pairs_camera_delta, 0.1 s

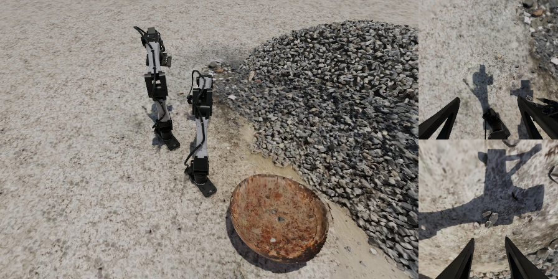R -22 -157 1496, -1 68 74, 33 -69 64, 48. L -280 -424 1407, 3 23 97, 100 5 -4, 92. Camera 1087, 0 -66 -75

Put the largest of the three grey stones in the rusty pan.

R: position x=-1 y=+5 z=+15 rotation rx=+0.5 ry=-0.2 rz=-1.9 grip=+1 | L: position x=+0 y=+0 z=+0
